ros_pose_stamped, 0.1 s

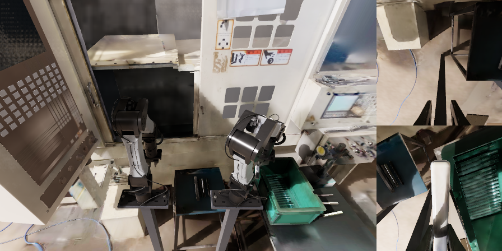R 155 -326 210, 11 -3 -99, -29 -96 0, 18. L 221 201 117, 0 4 -100, 6 -100 -4, 26. Camera -410 1 890, 78 1 -62, 1 -100 0
right_pose: {position: {x: 0.1554, y: -0.3257, z: 0.2095}, orientation: {x: 0.988, y: -0.147, z: 0.056, w: 0.007}}
right_gripper: {position: 0.0176}
left_pose: {position: {x: 0.2207, y: 0.2012, z: 0.1174}, orientation: {x: -0.999, y: -0.031, z: 0.001, w: 0.018}}
left_gripper: {position: 0.0259}

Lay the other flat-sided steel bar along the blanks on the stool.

right_pose: {position: {x: 0.1723, y: -0.2904, z: 0.1903}, orientation: {x: 0.991, y: -0.117, z: 0.071, w: -0.001}}
right_gripper: {position: 0.0000}
left_pose: {position: {x: 0.2321, y: 0.1995, z: 0.1265}, orientation: {x: -0.999, y: -0.031, z: -0.021, w: 0.005}}
left_gripper: {position: 0.0261}
